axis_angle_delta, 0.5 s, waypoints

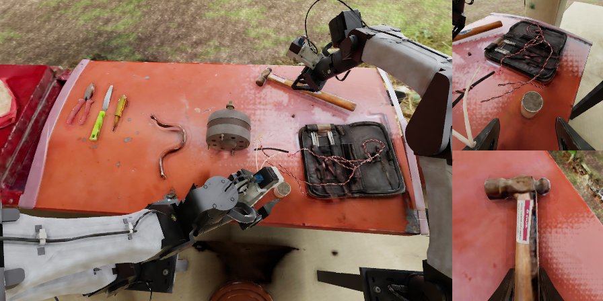R 545 -96 18, 22 54 -81, 87 -49 -9, 27. L 180 7 77, 46 -76 -45, -86 -52 -1, 59. Camera 33 71 575, 43 6 -90, 7 -100 -4

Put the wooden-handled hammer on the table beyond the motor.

right position: -0.5 0.0 -0.6; rotation: 0.48 0.53 0.70 1.5; gripper: 5.0
left position: 0.3 -0.8 -1.2; rotation: 0.76 0.58 -0.29 1.7; gripper: 6.0
